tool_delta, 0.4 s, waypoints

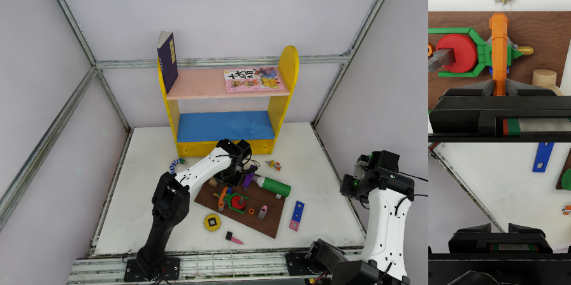R 476 658 322, 22 91 36, -89 3 46, 26. L 43 756 400, 0 100 1, -90 -1 43, 13. Camera 877, -1 76 65, 100 2 0

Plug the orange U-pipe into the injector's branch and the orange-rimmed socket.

R500500500500500499501 L500499513501500500487
